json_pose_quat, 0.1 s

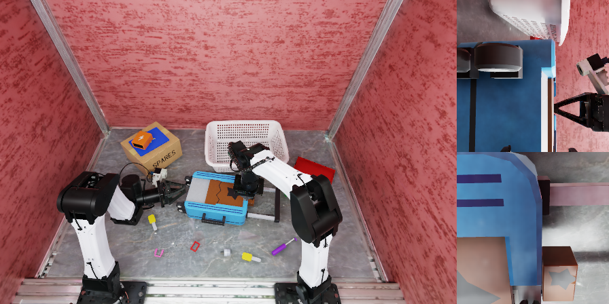R 309 -121 96, 1 0 -100, -16 -99 -1, 0. L 344 125 82, 36 -93 -12, -2 -14 99, 33. Camera -135 -45 882, 64 -1 -77, 1 -100 1
{"right": {"position": [0.309, -0.121, 0.096], "rotation": [0.002, -0.997, 0.079, -0.006], "gripper": 0.000}, "left": {"position": [0.344, 0.125, 0.082], "rotation": [0.647, 0.740, 0.113, 0.143], "gripper": 0.033}}

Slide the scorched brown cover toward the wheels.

{"right": {"position": [0.309, -0.118, 0.090], "rotation": [0.007, -0.997, 0.080, -0.002]}, "left": {"position": [0.345, 0.125, 0.082], "rotation": [0.647, 0.741, 0.110, 0.143], "gripper": 0.032}}
